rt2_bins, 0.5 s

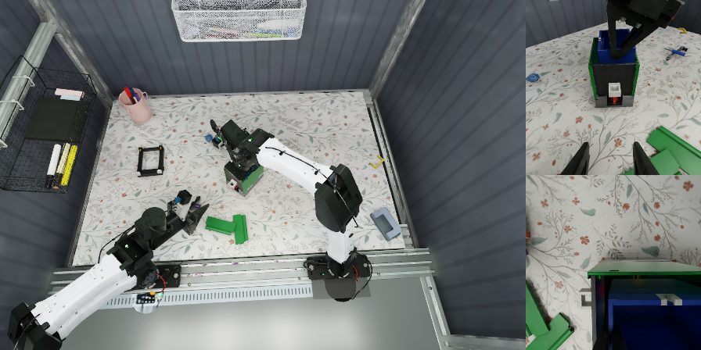R 304 8 136, 23 26 -94, 75 -66 0, 4. L 192 123 135, 68 -64 -35, -69 -72 -1, 36. Camera -146 -48 965, 46 -3 -89, -5 -100 0

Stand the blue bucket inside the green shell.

0 128 127 115 128 128 128 255 128 128 128 128 128 128 154
